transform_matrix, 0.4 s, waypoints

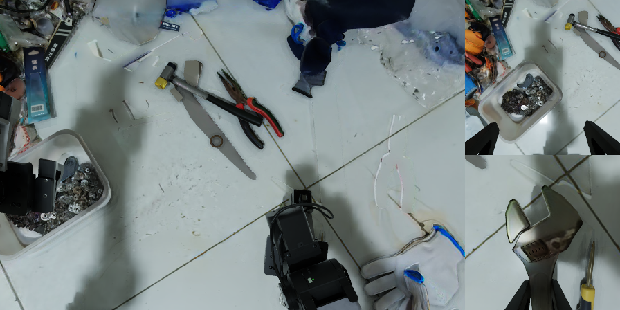R 227 -135 63, 26 1 -97, 3 -100 -1, 23. L 280 273 299, 46 0 -89, -2 -100 -1, 92. Camera 188 -31 887, 24 3 -97, 12 -99 0
right matrix: 0.966 0.027 0.256 0.227 0.024 -1.000 0.015 -0.135 0.256 -0.008 -0.967 0.063; gripper: 0.023
left matrix: 0.887 -0.018 0.461 0.280 -0.021 -1.000 0.003 0.273 0.461 -0.012 -0.887 0.299; gripper: 0.092

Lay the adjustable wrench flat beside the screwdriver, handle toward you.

right matrix: 0.977 0.004 0.211 0.224 0.003 -1.000 0.002 -0.136 0.211 -0.001 -0.977 0.019; gripper: 0.000
left matrix: 0.887 -0.018 0.462 0.280 -0.022 -1.000 0.002 0.273 0.462 -0.012 -0.887 0.299
